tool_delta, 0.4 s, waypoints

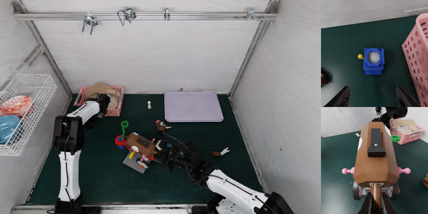R -12 733 343, -82 38 43, 45 -2 89, 16. L -440 836 592, -69 71 11, 15 -1 99, 67. Camera 900, 0 76 65, 100 0 0

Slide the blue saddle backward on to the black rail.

R500500500500500500484 L501499501501501500501
